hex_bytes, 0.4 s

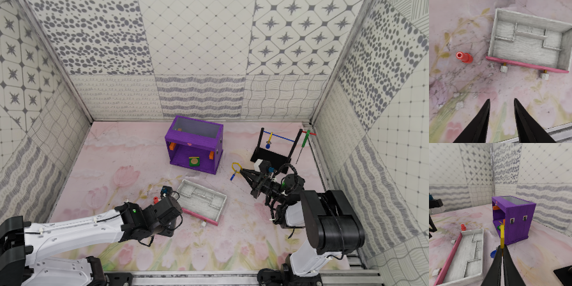R 110 718 447, -80 2 59, 59 -1 80, 4. L -160 798 298, 13 90 42, 98 -4 -22, 39. Camera 884, 0 78 63, 100 -1 0

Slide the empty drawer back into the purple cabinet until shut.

8569DE6996317DD813FFF7737D98407B79978AE92E
